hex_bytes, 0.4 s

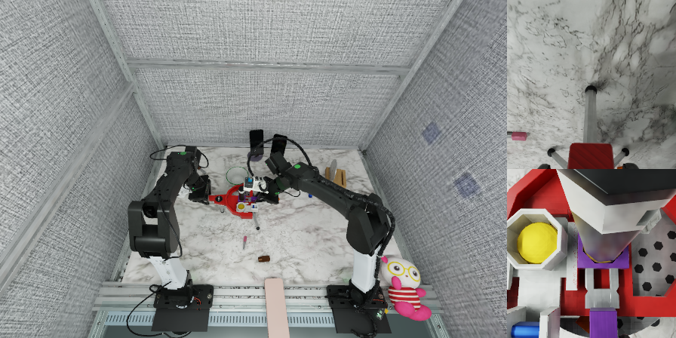R 36 741 428, -57 82 3, 2 -2 100, 14. L -169 749 432, 25 97 1, 2 -2 100, 42. Camera 882, 2 79 62, 100 -2 0

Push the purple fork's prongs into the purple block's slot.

7FE7FA7FF800800800FFF80080080080080080091E
